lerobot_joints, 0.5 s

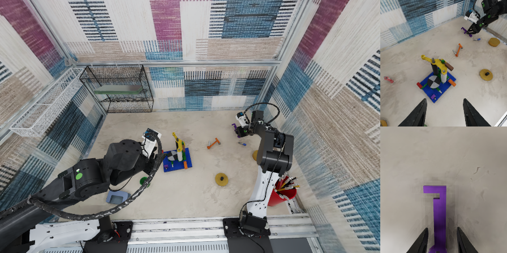R joints -16 126 88 -22 -21 -30, 520 -391 28, 55 20 -81, 34 -94 -1, 35. L joints -58 63 72 -44 -18 -13, 222 54 308, 66 -49 -57, -59 -81 1, 46. Camera -45 -60 794, 62 -1 -78, -3 -100 -1
{"right_j1.pos": -16.3, "right_j2.pos": 125.5, "right_j3.pos": 88.4, "right_j4.pos": -21.8, "right_j5.pos": -20.8, "right_j6.pos": -29.8, "right_grip.pos": 38, "left_j1.pos": -58.1, "left_j2.pos": 63.4, "left_j3.pos": 71.5, "left_j4.pos": -44.0, "left_j5.pos": -18.2, "left_j6.pos": -12.7, "left_grip.pos": 51}

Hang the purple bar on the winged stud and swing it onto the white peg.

{"right_j1.pos": -15.9, "right_j2.pos": 125.7, "right_j3.pos": 88.4, "right_j4.pos": -21.3, "right_j5.pos": -20.6, "right_j6.pos": -29.1, "right_grip.pos": 40, "left_j1.pos": -58.1, "left_j2.pos": 63.4, "left_j3.pos": 71.5, "left_j4.pos": -44.0, "left_j5.pos": -18.2, "left_j6.pos": -12.7, "left_grip.pos": 51}
